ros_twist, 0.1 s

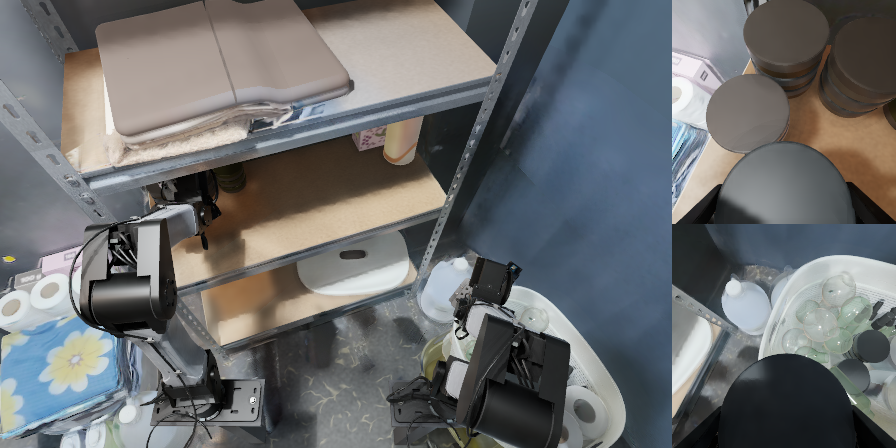R 204 -352 351, 39 -41 -83, -72 -69 1, 78. L 400 341 426, 51 46 -73, 65 -76 -2, 78. Camera -139 -16 1195, 56 0 -83, 0 -100 0

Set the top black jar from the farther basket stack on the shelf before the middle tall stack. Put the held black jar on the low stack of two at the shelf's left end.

right_twist: {linear: {x: 0.000, y: 0.000, z: 0.000}, angular: {x: 0.00, y: 0.00, z: 0.00}}
right_gripper: {position: 0.066}
left_twist: {linear: {x: 0.006, y: 0.004, z: 0.009}, angular: {x: 0.01, y: -0.03, z: 0.03}}
left_gripper: {position: 0.066}
